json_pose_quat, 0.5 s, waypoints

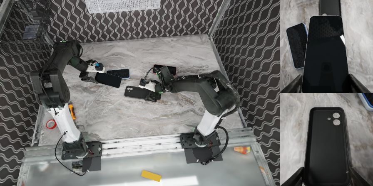R 292 -58 17, 17 64 -75, 96 -26 -1, 75. L 375 210 112, -9 -54 -84, -95 29 -9, 71. Camera -127 4 848, 46 -2 -89, -8 -100 -2
{"right": {"position": [0.292, -0.058, 0.017], "rotation": [0.218, -0.745, -0.567, -0.277], "gripper": 0.075}, "left": {"position": [0.375, 0.210, 0.112], "rotation": [0.203, 0.561, -0.777, 0.201], "gripper": 0.071}}

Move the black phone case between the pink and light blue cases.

{"right": {"position": [0.294, -0.056, 0.014], "rotation": [0.224, -0.741, -0.567, -0.282], "gripper": 0.035}, "left": {"position": [0.352, 0.134, 0.110], "rotation": [0.188, 0.563, -0.776, 0.215], "gripper": 0.030}}
